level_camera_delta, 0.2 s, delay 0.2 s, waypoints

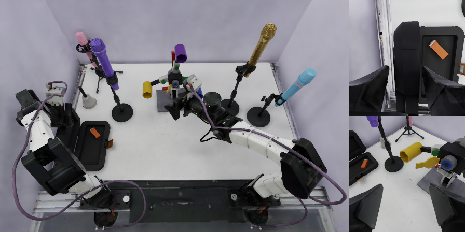R -11 688 482, -77 12 63, 64 11 76, 80. L -483 793 448, -4 82 57, 100 5 -1, 60. Camera 948, -1 86 51, 100 1 0

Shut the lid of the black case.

R499500500499500500499 L499503501499498500499
